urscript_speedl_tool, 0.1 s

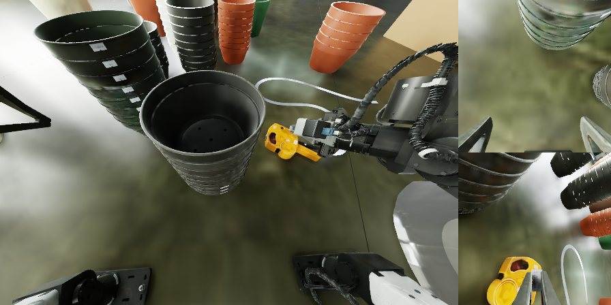R 186 256 228, -61 50 61, 15 -69 71, 10. L -344 156 145, -2 88 48, 100 0 3, 94. Camera 456, 2 86 51, 100 -3 0

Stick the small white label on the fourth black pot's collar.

speedl(in_tool([0.090, -0.106, -0.042, -0.26, 0.16, -0.35]), a=5) # right
rq_move(237) # right
speedl(in_tool([0.000, 0.000, 0.000, 0.00, 0.00, 0.00]), a=5) # left
rq_move(0) # left
